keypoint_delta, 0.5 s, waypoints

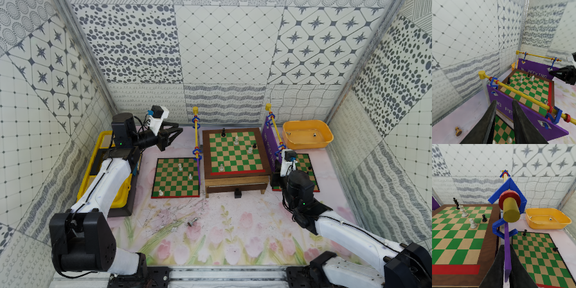R 243 669 451, -8 24 97, 100 0 8, 5. L -135 554 521, 78 18 59, 60 0 -80, 24. Camera 879, 1 78 63, 100 -1 0

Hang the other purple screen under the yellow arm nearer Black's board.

R502498493492502498512502499 L500500500503500496498500503
